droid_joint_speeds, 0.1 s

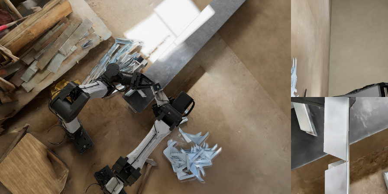R joints 15 118 116 -76 -24 -60, 406 17 219, 8 45 -89, 98 -21 -2, 43. L joints 13 104 41 62 62 -91, 426 112 221, 66 -76 -1, 2 1 100, 25. Camera 242 -98 1319, 11 16 -98, 82 -58 0

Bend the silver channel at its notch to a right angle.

[0.00, -0.01, 0.00, -0.01, 0.00, 0.00, 0.55, 0.00, 0.00, 0.00, 0.00, 0.00, 0.00, 0.78]
